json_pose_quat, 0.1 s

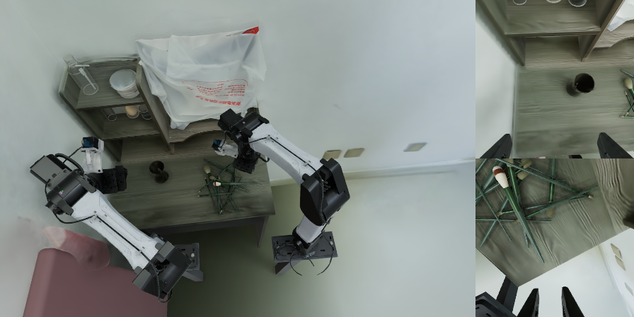R 250 -63 146, 7 -2 -100, 88 -47 7, 22. L 205 335 260, 64 -1 -77, -2 -100 1, 77. Camera -152 -14 965, 47 -2 -88, -8 -100 -2
{"right": {"position": [0.250, -0.063, 0.146], "rotation": [0.027, 0.857, 0.514, 0.024], "gripper": 0.022}, "left": {"position": [0.205, 0.335, 0.260], "rotation": [0.005, 0.939, -0.007, 0.342], "gripper": 0.077}}

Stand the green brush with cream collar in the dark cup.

{"right": {"position": [0.248, -0.039, 0.131], "rotation": [0.033, 0.817, 0.576, -0.004], "gripper": 0.023}, "left": {"position": [0.186, 0.340, 0.274], "rotation": [-0.012, 0.954, 0.037, 0.297], "gripper": 0.078}}
